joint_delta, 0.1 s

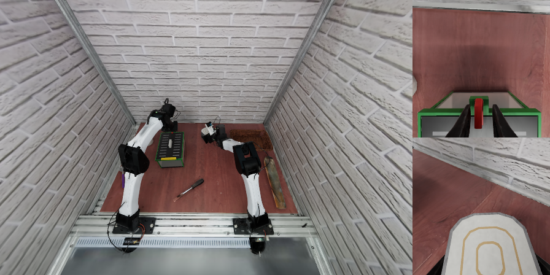R joints 17 136 93 12 -20 -11, 590 -70 50, 68 55 -49, 63 -77 0, 89. L joints -15 137 138 -65 -9 -17, 552 180 142, 45 3 -89, 6 -100 -1, 27. Camera -52 -55 810, 62 -1 -78, 0 -100 1

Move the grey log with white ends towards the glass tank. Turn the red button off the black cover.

R500500500501500500491 L500500500500500500492
